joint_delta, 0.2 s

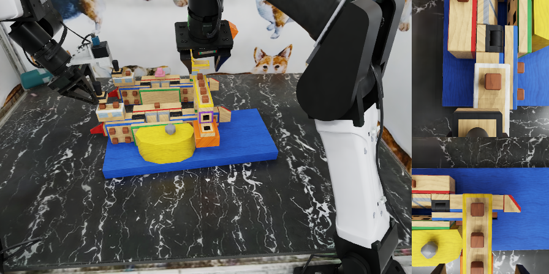R joints 38 118 135 -90 11 33, 357 -58 243, 35 3 -94, 9 -100 0, 51. L joints -2 117 110 -80 30 82, 396 202 154, 2 -51 -86, -100 -8 3, 31. Camera -158 -35 505, 74 -4 -67, -6 -100 0

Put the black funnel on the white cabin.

R500500500500500500501 L497477488492523508469
